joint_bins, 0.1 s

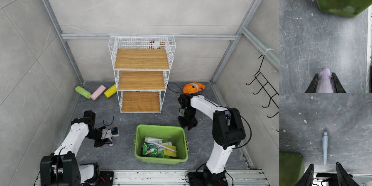R joints 15 107 77 -75 -3 9, 262 -225 66, -28 -2 -96, 10 -100 -1, 38. L joints 5 70 41 -62 31 89, 179 233 89, 4 -53 -85, -99 -11 2, 21. Camera -129 59 883, 65 1 -76, 1 -100 0

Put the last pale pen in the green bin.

128 128 128 128 128 128 114 128 128 128 128 128 128 0
